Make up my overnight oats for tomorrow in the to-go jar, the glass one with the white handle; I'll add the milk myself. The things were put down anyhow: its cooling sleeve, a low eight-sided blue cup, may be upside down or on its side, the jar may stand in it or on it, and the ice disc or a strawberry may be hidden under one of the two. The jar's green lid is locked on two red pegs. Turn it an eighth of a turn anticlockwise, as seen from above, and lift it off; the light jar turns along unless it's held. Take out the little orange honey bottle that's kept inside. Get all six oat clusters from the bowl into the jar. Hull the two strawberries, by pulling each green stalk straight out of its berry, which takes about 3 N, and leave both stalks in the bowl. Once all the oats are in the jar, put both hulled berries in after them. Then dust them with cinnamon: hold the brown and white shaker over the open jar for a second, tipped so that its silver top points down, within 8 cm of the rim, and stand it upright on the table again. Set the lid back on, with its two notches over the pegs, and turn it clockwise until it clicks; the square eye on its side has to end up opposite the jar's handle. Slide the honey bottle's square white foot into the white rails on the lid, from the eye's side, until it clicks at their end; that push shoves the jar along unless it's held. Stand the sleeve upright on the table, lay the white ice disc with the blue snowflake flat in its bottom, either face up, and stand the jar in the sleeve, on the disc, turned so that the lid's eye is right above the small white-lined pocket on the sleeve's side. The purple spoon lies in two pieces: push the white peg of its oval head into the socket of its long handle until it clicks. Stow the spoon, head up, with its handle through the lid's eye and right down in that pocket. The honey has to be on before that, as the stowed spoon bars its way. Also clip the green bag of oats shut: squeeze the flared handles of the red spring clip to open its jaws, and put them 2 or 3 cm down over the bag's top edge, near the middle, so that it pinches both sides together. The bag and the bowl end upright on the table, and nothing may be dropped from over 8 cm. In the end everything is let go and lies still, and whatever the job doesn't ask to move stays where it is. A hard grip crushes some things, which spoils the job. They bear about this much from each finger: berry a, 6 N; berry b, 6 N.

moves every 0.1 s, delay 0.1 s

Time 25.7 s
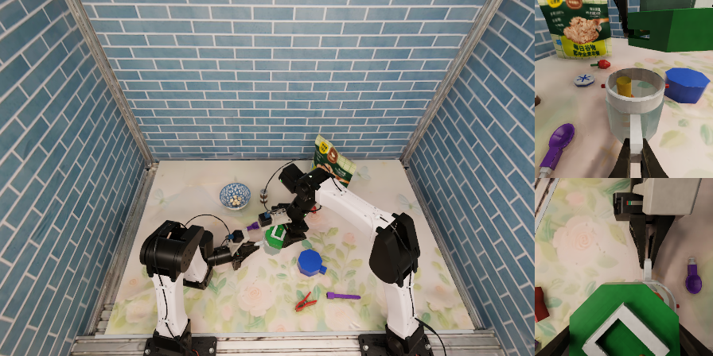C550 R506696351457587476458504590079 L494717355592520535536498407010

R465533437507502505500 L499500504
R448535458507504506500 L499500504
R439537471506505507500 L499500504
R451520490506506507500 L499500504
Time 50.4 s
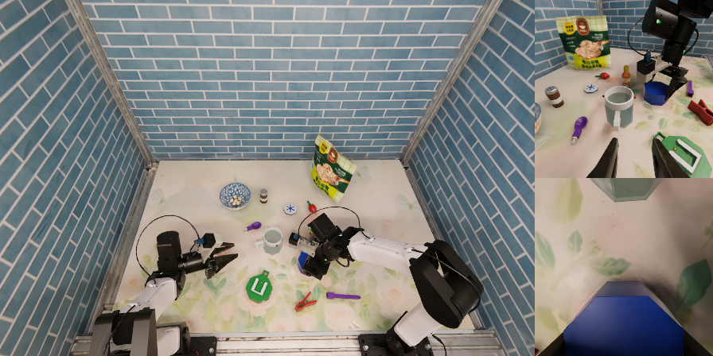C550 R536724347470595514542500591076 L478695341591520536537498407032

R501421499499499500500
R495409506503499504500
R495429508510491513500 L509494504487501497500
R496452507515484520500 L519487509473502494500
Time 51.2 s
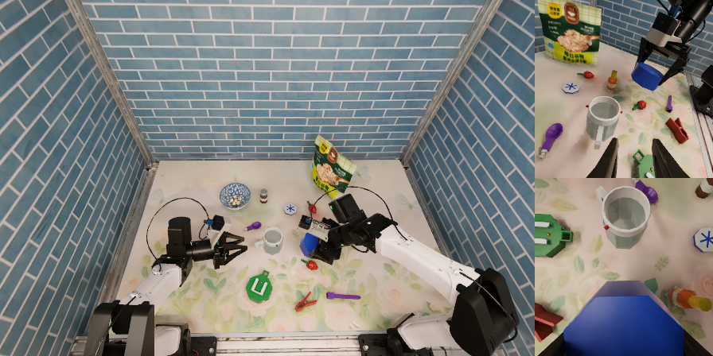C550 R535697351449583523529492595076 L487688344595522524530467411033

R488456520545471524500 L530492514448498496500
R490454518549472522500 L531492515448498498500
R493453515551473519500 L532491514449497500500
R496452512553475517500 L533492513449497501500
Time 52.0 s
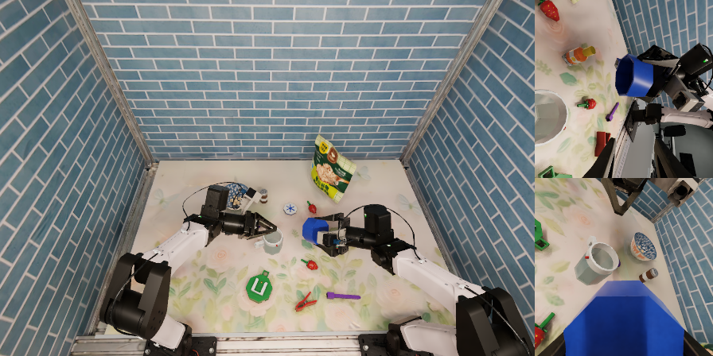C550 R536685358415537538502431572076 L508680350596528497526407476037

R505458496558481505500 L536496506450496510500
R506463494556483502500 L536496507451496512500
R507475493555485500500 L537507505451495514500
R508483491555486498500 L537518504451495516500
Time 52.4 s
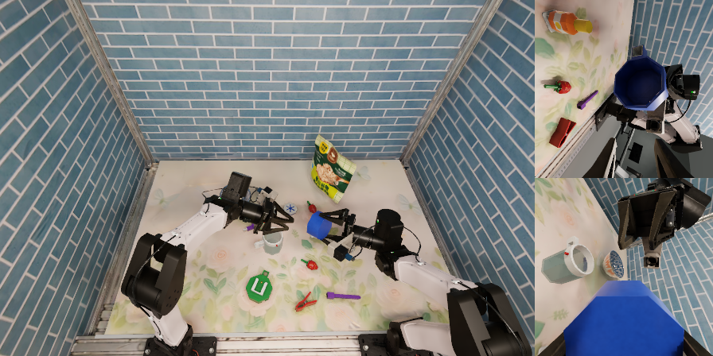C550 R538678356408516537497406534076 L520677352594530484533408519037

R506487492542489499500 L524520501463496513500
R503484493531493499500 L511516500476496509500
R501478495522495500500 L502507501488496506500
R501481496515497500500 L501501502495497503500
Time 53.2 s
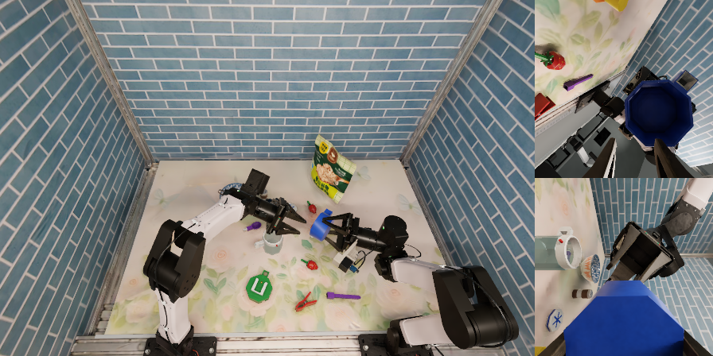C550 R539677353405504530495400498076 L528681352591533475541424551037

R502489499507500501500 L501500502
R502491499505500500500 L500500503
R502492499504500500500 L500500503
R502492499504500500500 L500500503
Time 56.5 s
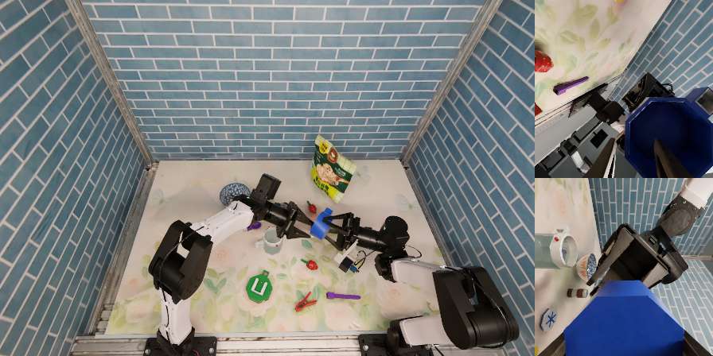C550 R539676353405503530495400495076 L536684350591534476542426553037

L505512501
L503511501
L502510501
L502510501
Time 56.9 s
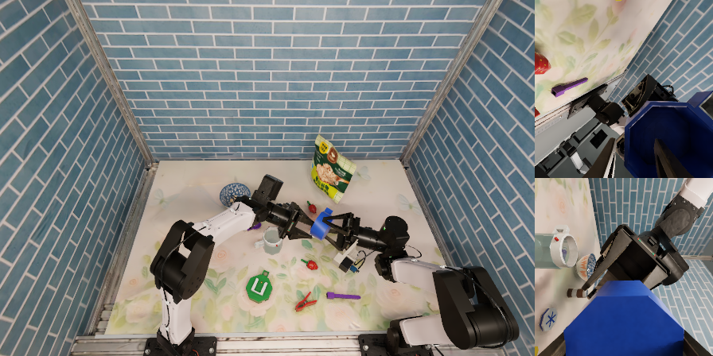C550 R539676353405503530495400495076 L538684350591534476542427554037

L502510500
L502510500
L502510500
L502510500
L502510500
L502509500
L502506500
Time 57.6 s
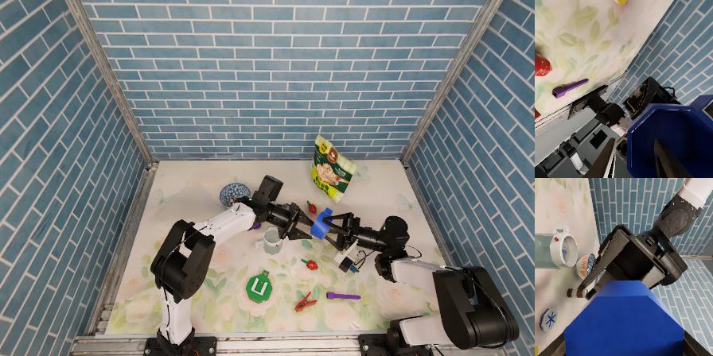C550 R539676353405503530495400495076 L538686350591535477542427554037

L501502500
hold
hold
hold
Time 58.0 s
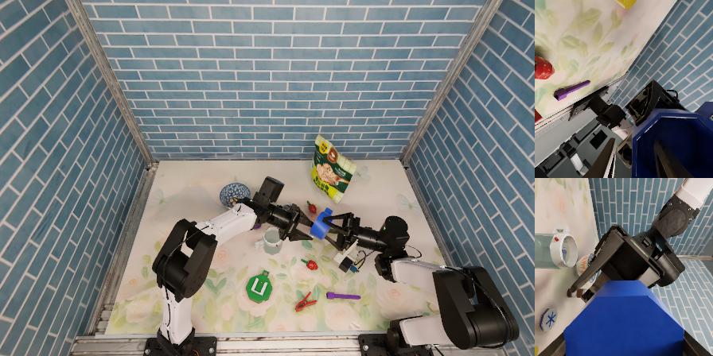C550 R539676353405503530495400495076 L538687350591535477542427554037

L500500500500500501495
L500500500500500501495
L500500500500500500490
L500499500499500500490
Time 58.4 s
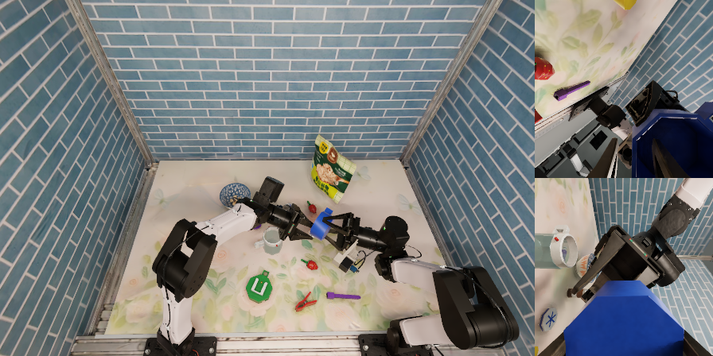C550 R539676353405503530495400495076 L538687350591535477542427554031

L500499500499500500490
L500499500500500500490
L500499500500500500490
L500499500500500500491
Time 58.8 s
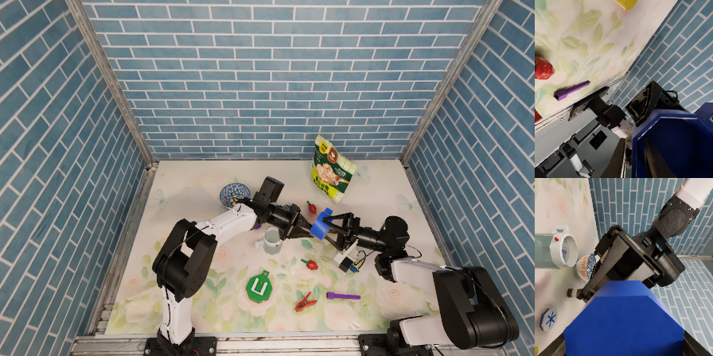C550 R539676353405503530495400495076 L538687350591535477542427554017

L500499500500500500493
L500499500500500500494
L500499500500500500495
L500499500500500500495
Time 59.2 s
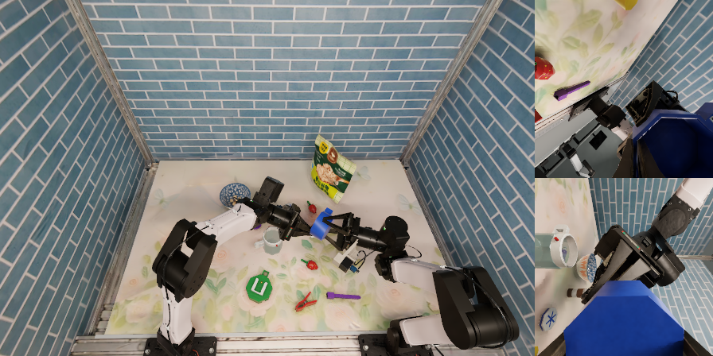C550 R539676353405503530495400495076 L538687350591535477542427554005

L500499500500500500495
L500499500499500500495
L499499500499500500505
hold
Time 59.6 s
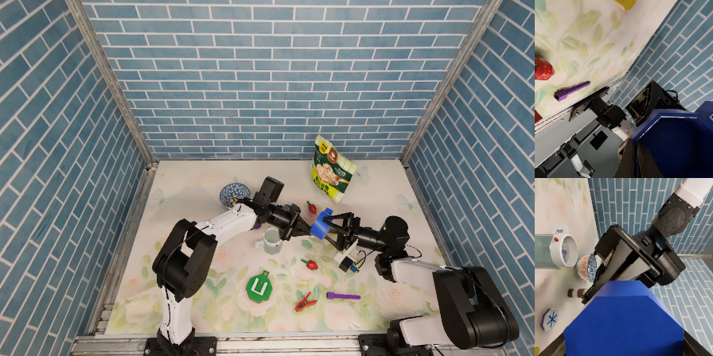C550 R539676353405503530496400496076 L538687350591535477542427554005

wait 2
R499500499501500500516
R500500499501500500516
R500500500500500500511
hold
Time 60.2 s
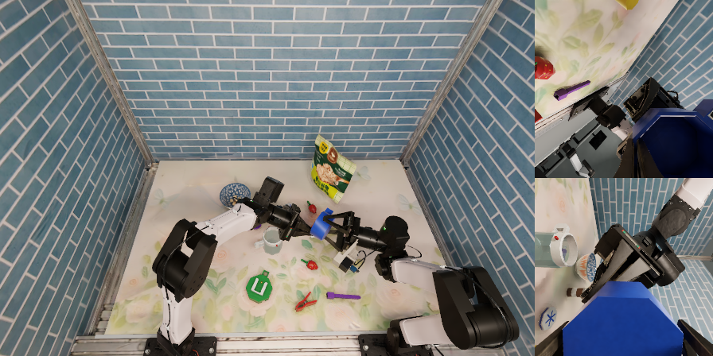C550 R539676353405503530495400494090 L538687350591536477542428555004

hold
hold
R520488491496499501500
R540476482494498501500
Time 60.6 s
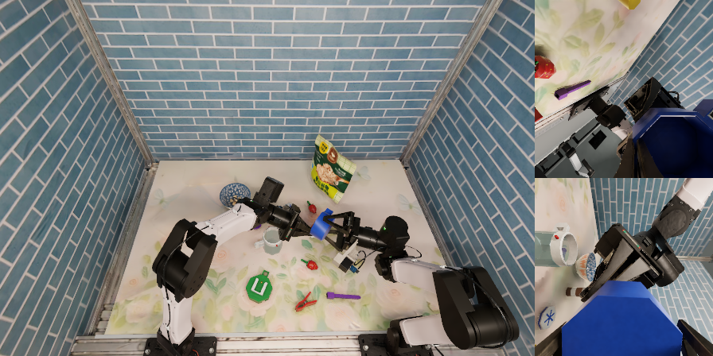C550 R539676353405503530495400493091 L538687350590536477542428555004

R544459481494498501500
R534449483495498501500
R518436490497497501500 L507516507509495514500
R511436496494499501500 L517525513520494524500
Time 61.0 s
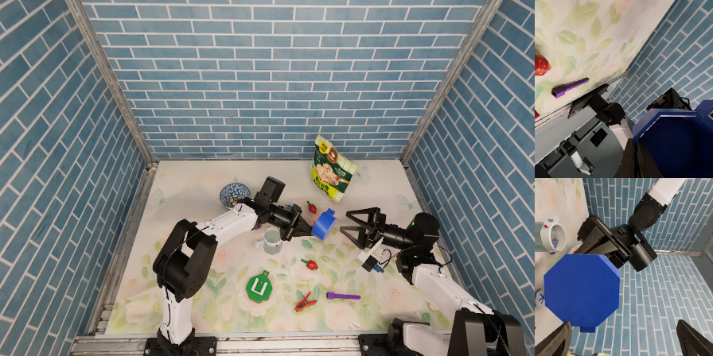C550 R552661349406502533495401490091 L539687349590536476543428554004

R533458503492510502500 L524526517529495530500
R557480509493520502500 L528525513534500532500
R571518509492526502500 L522526512535502534500
R568541506494525503500 L515527514535503535500
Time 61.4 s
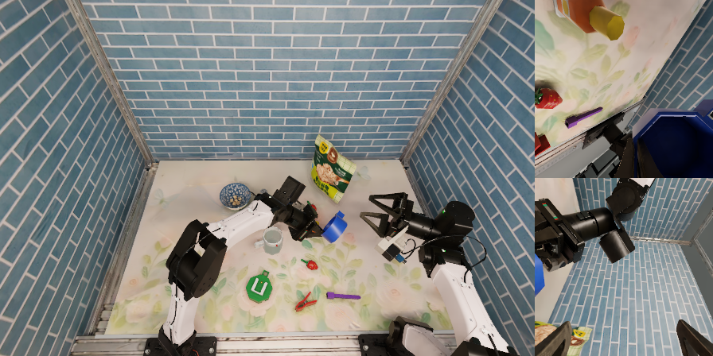C550 R565646351411501546493401489091 L547693353578562490561430538004

R541539501494515503500 L510527515535504535500
R517522499497506502500 L507525514535506536500
L506523513534508536500
R500497500 L506520512534510535500
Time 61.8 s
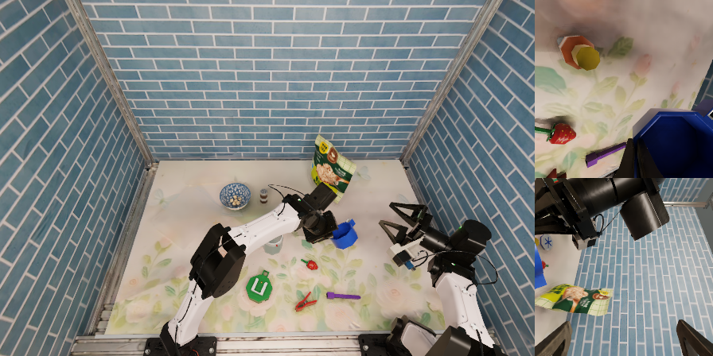C550 R579656353421502562494400496091 L554702355553584509583446513004

L504518511534511535500
L502517511534511536500
L502515510534512535500
L504513509534513535500
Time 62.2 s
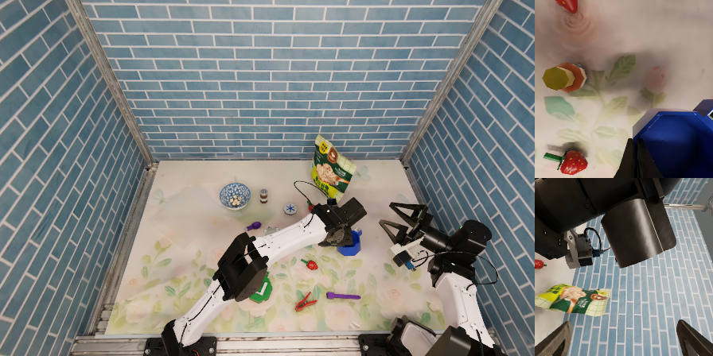C550 R579656352421502561494400495091 L559709356528591530596475489004

L499508508525509525500
L497501508516505515500
L492494509509502508500
L494491511507500504500
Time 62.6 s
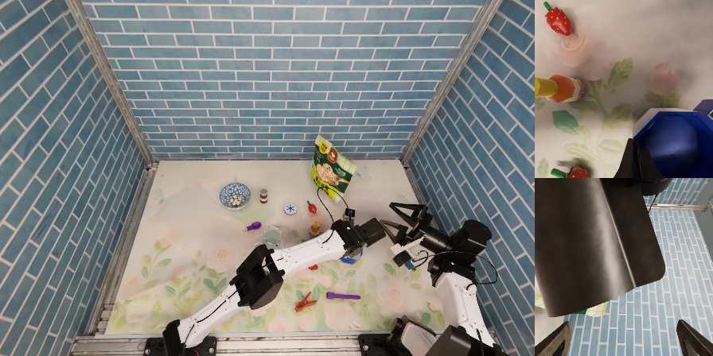C550 R579656352421502561494400495091 L561714355512589545597500474004

L496502510506499502500
L499513509506499501500
L499525508505499500500
L500528507505499500500
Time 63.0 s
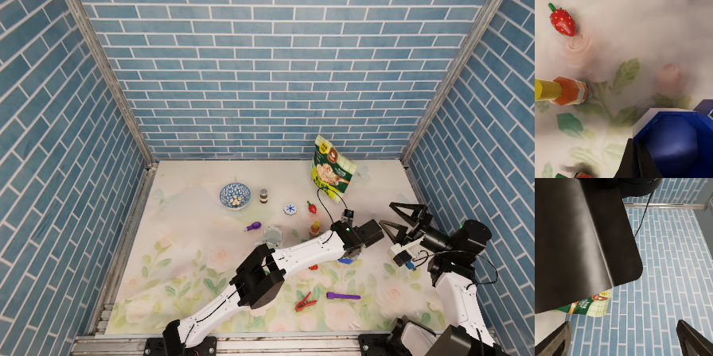C550 R579656352421502561495400496091 L559718355509588546596504474004

L503513509506499498500
L503505507504500498500
L500505504
L498505503
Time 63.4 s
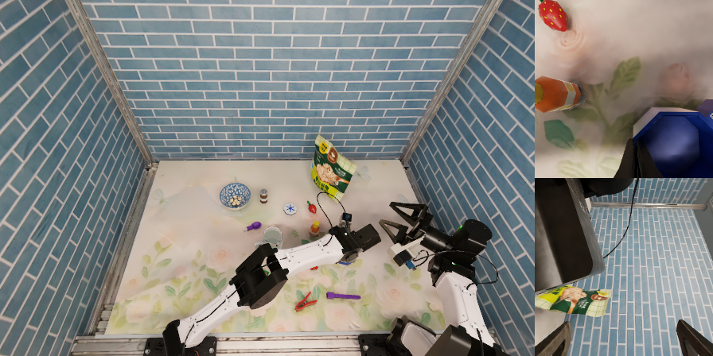C550 R579656353421502561494400496091 L560722357511587549597503475004

L497505502
L497505502
L497505502
L497504502
L497505502
L497505502
L497505502
L497505502
L497505502
L496505502501500502522
L496504502501499502522
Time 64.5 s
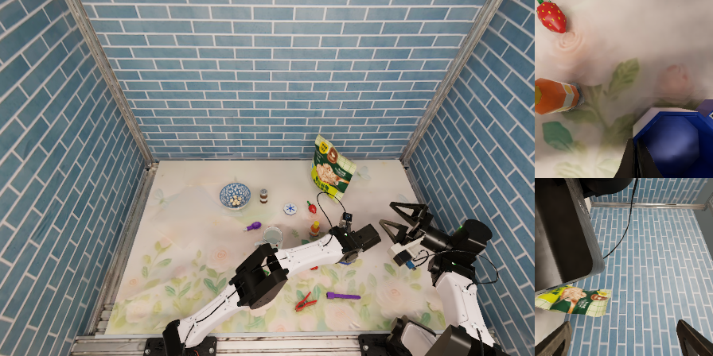C550 R579656353421502561494400496091 L560722357511586549597502474007

L497503502501499501514
L499500503
L499500503
L498500503
R500480500499500501500 L495465501501500502500
R500460500498500501500 L492429499500500504500
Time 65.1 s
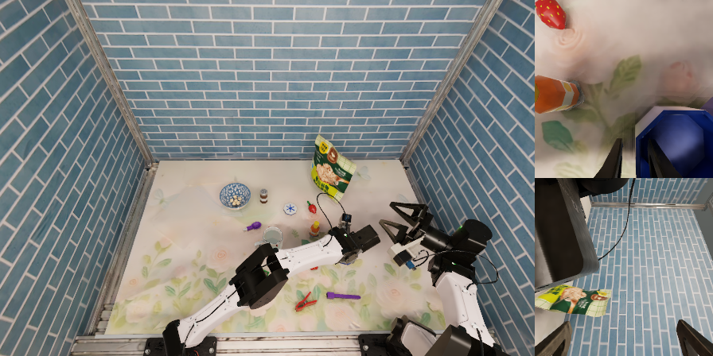C550 R579655353421502561494400496091 L559723357510587548597503474025

R499454500 L495416501501501501512
R498462497498500501500 L495425502502502498512
R498487496496500502500 L467463517495508507520
R499501498495501503500 L449490537490514514513
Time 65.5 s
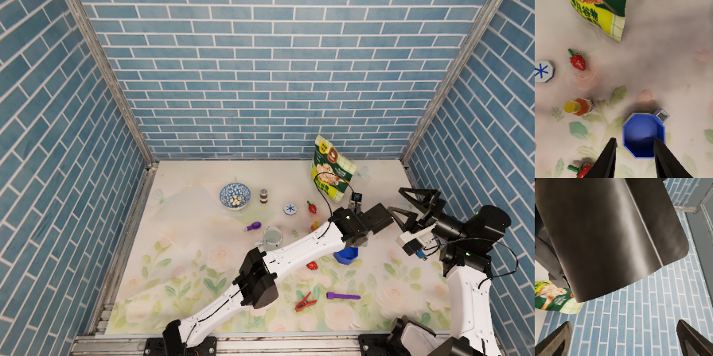C550 R580640353421501561493401492091 L563694359520583553596495473039

R499505499496500502500 L439493555490522512517
R499504499 L439484562492527506510
R499504499 L447493555497531500512
R499503499 L471495528500528497507
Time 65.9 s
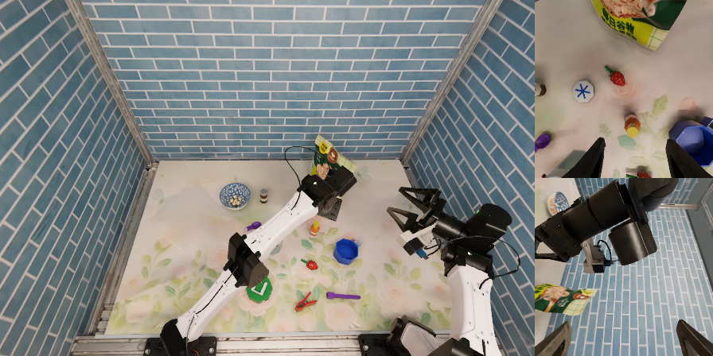C550 R579640353421502561494400495091 L542691379518589542592499461059

R499502499 L474510524504530494500
R499502499 L464543516503532499500
R500502499 L449563524506533498500
R500502499 L448581522509526496500
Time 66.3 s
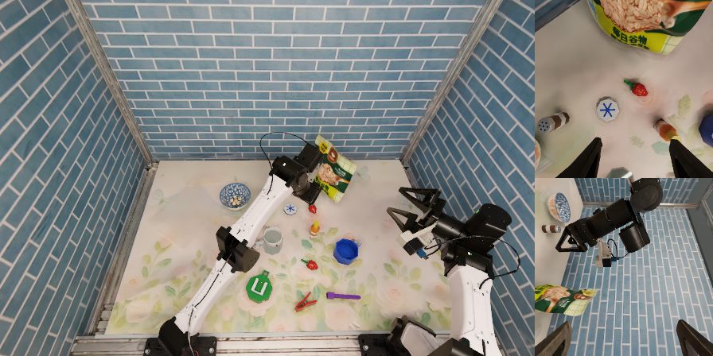C550 R579640353421502561495400496091 L531691391528590534580497441064

R499502499 L454594515511521494500
R499502499 L469580504513517491500
R499502499 L479574497514516490500
L477574499514512490500
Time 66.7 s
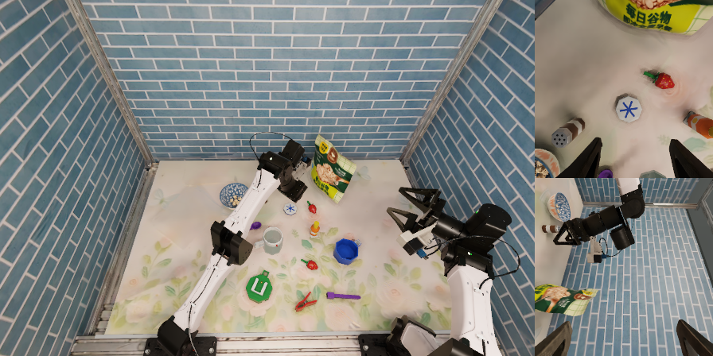C550 R579640353421502561495400496091 L523698396529592527573497432064

R500502499 L469574505514508490500
R499502499 L462574510514505491500
L461574511514505491500
L461575511514504491500
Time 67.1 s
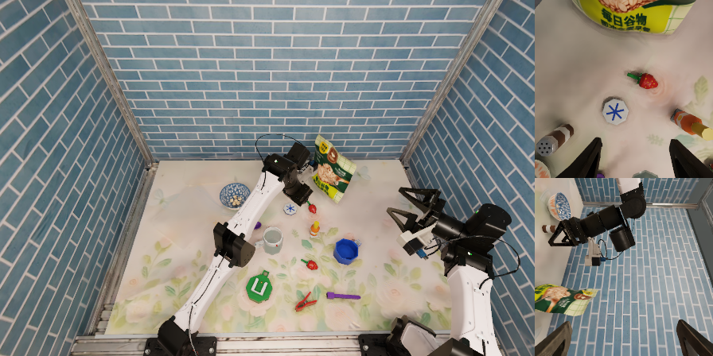C550 R579641353421502561495400496091 L527698393532592525569496428064

L461574511514505491500
L462574510514505491500
L463574509514505491500
L465574508514506491500
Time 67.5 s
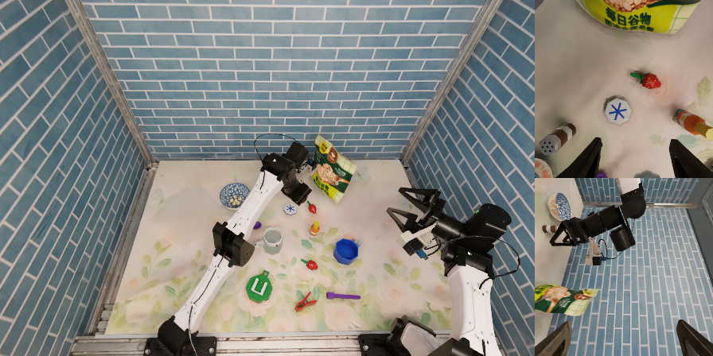C550 R579641353421502561495400496091 L526698393531592525570496429064

L465573508514506491500
L465573508515506491500
L466572507515507491500
L466572507515507491500
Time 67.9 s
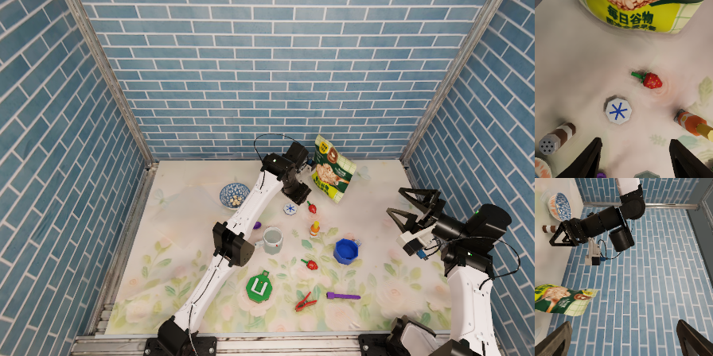C550 R579641353421502561494400496091 L526699394531592525571495430064

L466572507515507491500
L466572507515508491500
L466572507515508491500
L467572507514508491500
L467572507514508491500
L466572507515508491500
L466572507514508491500
L466572507514508491500
L466572507515507491500
L466572507514507491500
L466572507514507491500
L501499500500507499500
L501501500500514499500
L501503500500520499500
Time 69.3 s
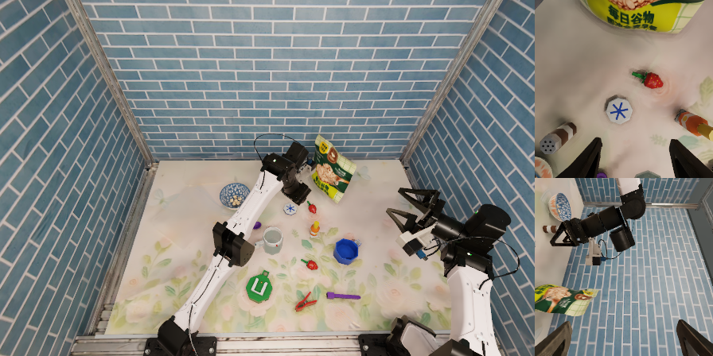C550 R579641353421502561494400496091 L526699394531592525570496428064

L499506501499523500500
L498505498499518499500
L500498497500512498500
L502494495500508498500
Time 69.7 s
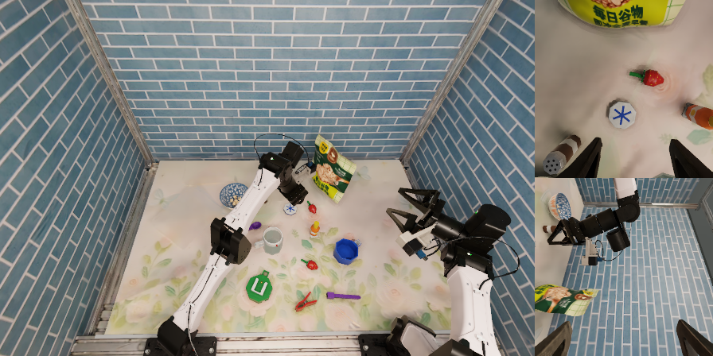C550 R579641353421502561494400496091 L525702396535592520558496419064

L502494493499506499500
L501496492498505499500
L501497492498504500500
L500498492497503500500
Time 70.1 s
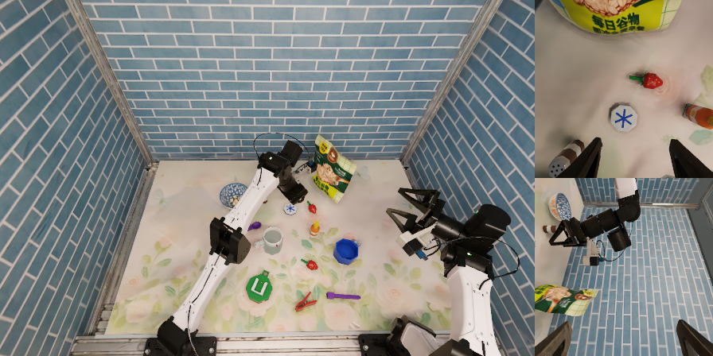C550 R579641353421502561494400496091 L526701396536591521555497417064

L500498492497503500500
L499498492497503500500
L499498492497503500500
L499498492497503500500
L500499492497503500500
L500499492497503500500
L500500493497502500500
L500503493497502500500
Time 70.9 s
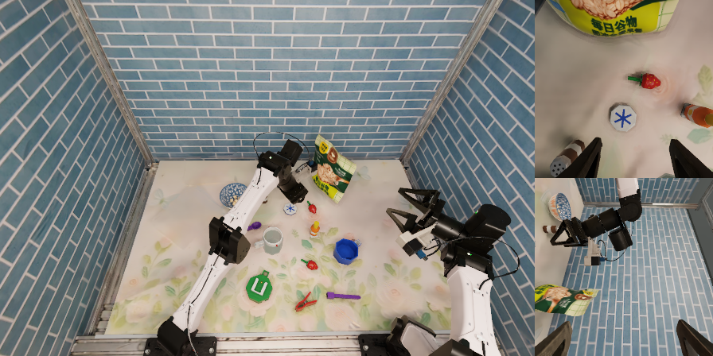C550 R579641353421502561494400496091 L526699396537590521554497416064

L499505493496502501500
L499506493496502501500
L499506493496502501500
L498506493496502501500
L498506493496502501500
L498506493496501502500
L498506493496501502500
L498506493496501502500
L498506494496501502500
L498506494496501502500
L498506494496501502500
L498504495497501501500
L499502498499500500500
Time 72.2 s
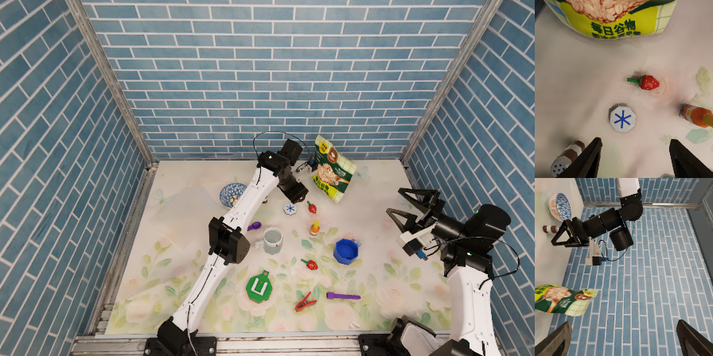C550 R579641353421502561494400496091 L526699396538590521554497416064

L500500501
L501501500
hold
L499503498
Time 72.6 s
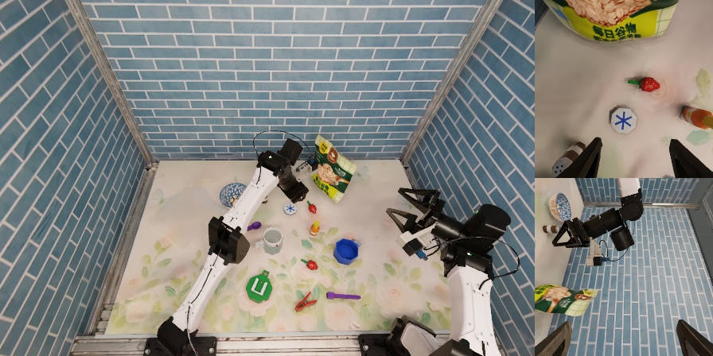C550 R579641353421502561494400496091 L527698396539589522554498416064

L499504497
L498505496
L498505496
L498506496
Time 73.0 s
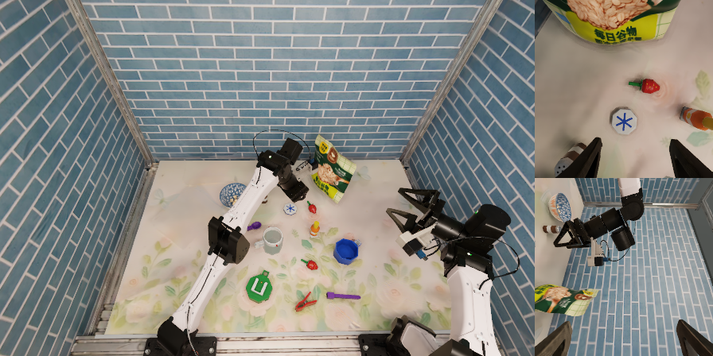C550 R579641353421502561494400496091 L527697397539589523554498416064

L498506496
L498506496497500502500
L499505497
L499503498
L500502499
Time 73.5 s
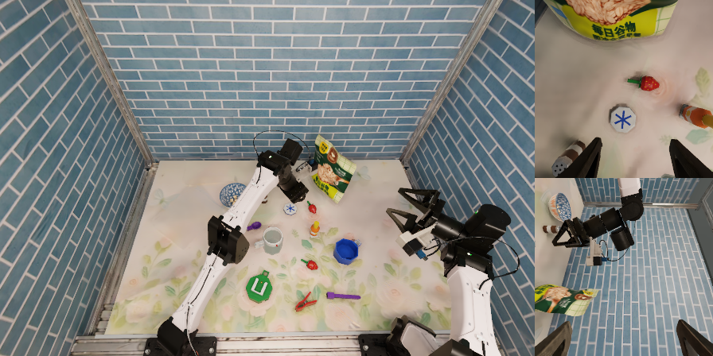C550 R579641353421502561494400496091 L527698396539590522554497416064

L499502499
L500503499
L499503499
L499503498
L499503498
L499503498
L499503498
L499503498
L500502499
L500501499
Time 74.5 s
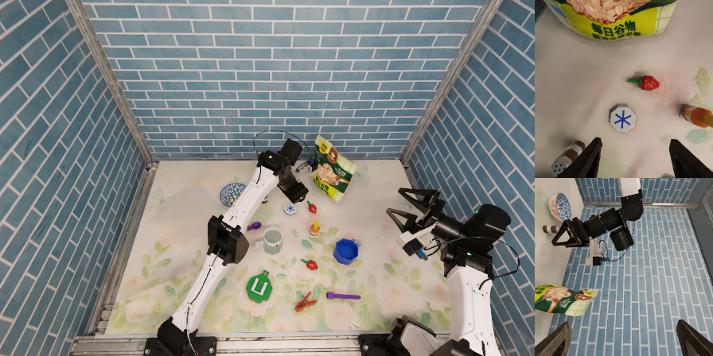C550 R579641353421502561494400496091 L526699396538590521554497416064

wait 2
L500501501
L499503503500501500500
L499505505
L499509507501502499500
L498514509501502498500
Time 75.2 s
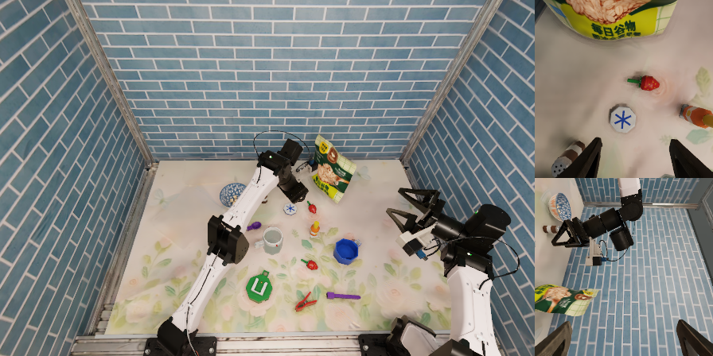C550 R579641353421502561494400496091 L527699396539590522554497416064

L496520510501503498500
L494527510501503497500
L492535507501503497500
L488548499498503499500
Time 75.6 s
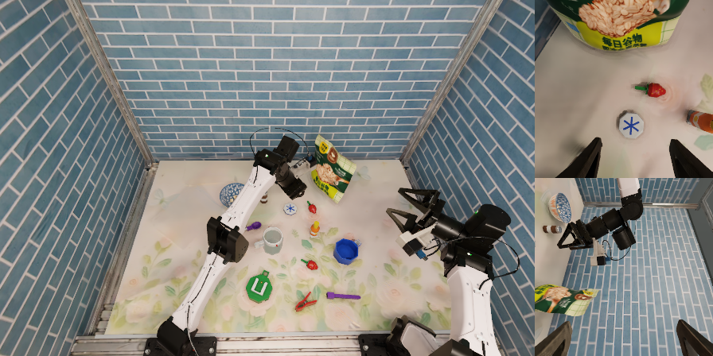C550 R579641353421502561494400496091 L526697401543586526552500415064

L484555490496504501500
L483552487499504499500
L482552485501504497500
L478556483502504496500
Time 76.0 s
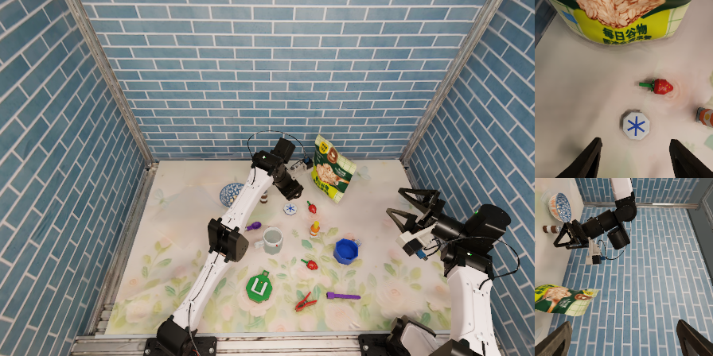C550 R579641353421502561494400496091 L524701401542588523550498414064

L475558481503504496500
L472554480505503495500
L472544481507503493500
L473535483509502492500
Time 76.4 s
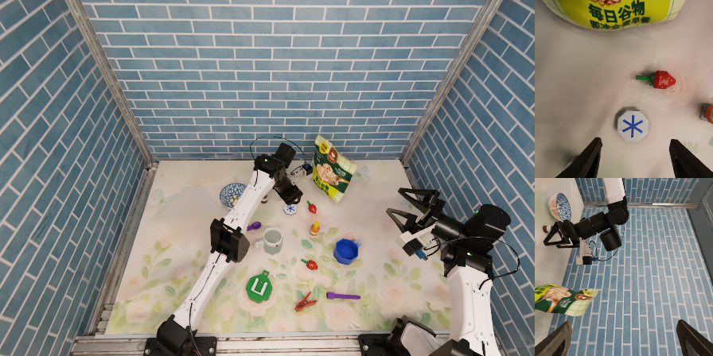C550 R579641353421502561494400496091 L524709400540590517549495413064

L473532484510502492500
L473532484510502492500
L473532484510502492500
L473532484510502492500
L473532484510502492500
L474532484510502492500
L474533483510502492500
L474533483510502492500
L474533483510502492500
L474533483510502492500
L474533483510502492500
L474533483510502492500
L474533483510502492500
L474533483510502492500
L474533483510502492500
L474533483510502492500
L474533483510502492500
L474533483510502492500
L474533483510502492500
L474533483510502492500
L474533483510502492500
L474533483510502492500
L474534483510502492500
L474534483510503492500
L474534483510503492500
L503493505502500499500
L504492507503500498500
L503496505
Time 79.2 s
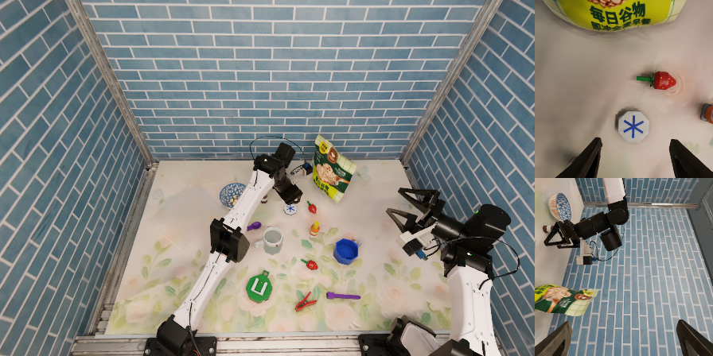C550 R579641353421502561494400496091 L524705401542588520549497413064

L500517499496500502500
L497542495489500506500
L495557492485500509500
L495558492485500509500
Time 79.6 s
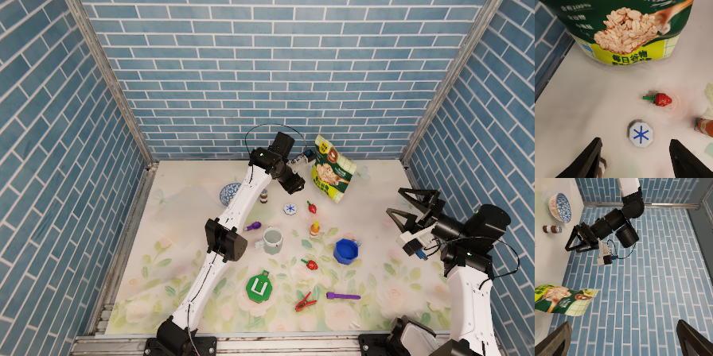C550 R579641353421502561494400496091 L526693404548582530549503413064

L495554491486500508500
L495547492487500507500
L495544491488500507500
L495545491488500507500
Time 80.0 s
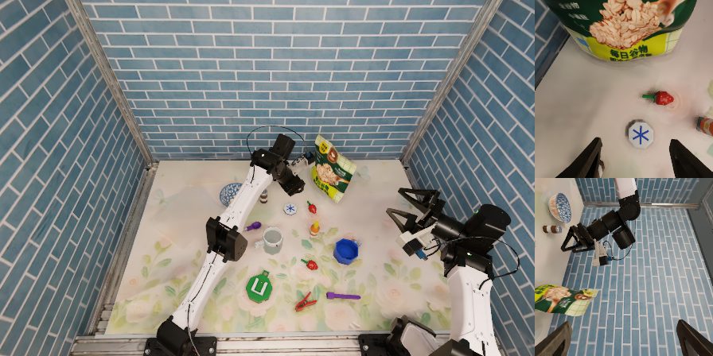C550 R579641353421502561494400496091 L526696405547583529549502413064

L494545490487500507500
L494545490487500507500
L494545490487500507500
L494545490487500508500
L494545490487500508500
L494543490488500507500
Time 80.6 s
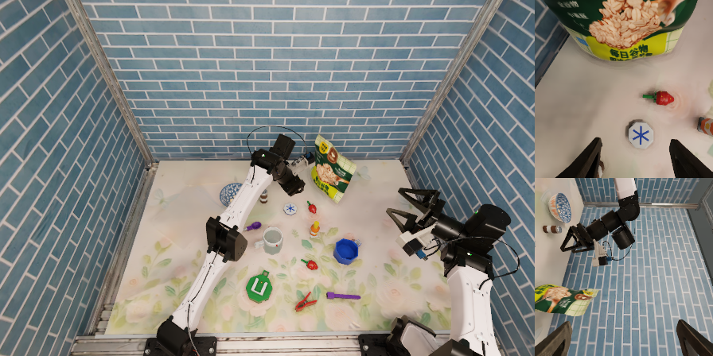C550 R579641353421502561494400496091 L526697404547584528549502413064

L495539491489500506500
L495538491489500506500
L495538491489500506500
L495538491489500506500
L495539491489500506500
L495539491489500506500
L495537491489500506500
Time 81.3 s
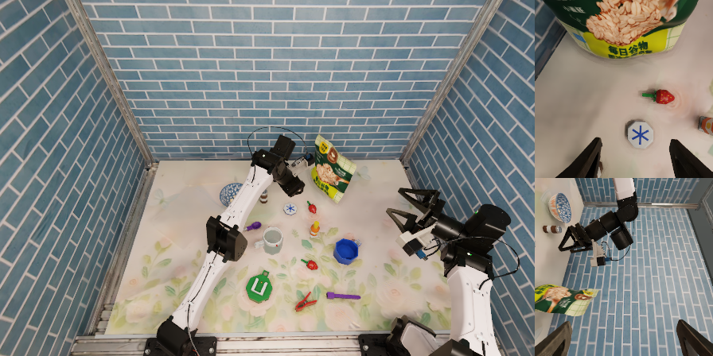C550 R579641353421502561494400496091 L526698404546584527549501413064

L495535491490500506500
L495535491490500506500
L495534491490500506500
L495534491490500506500
